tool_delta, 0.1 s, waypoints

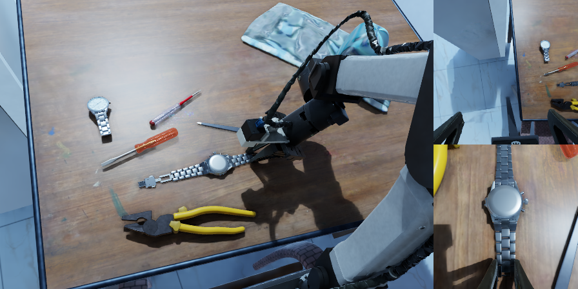R 164 554 266, -57 80 -19, -30 1 95, 20. L -294 258 136, -12 88 46, 97 0 25, 93. Camera 568, 14 88 45, 99 -15 0

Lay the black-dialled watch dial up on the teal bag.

R512500484501496499480 L500500500500500500501
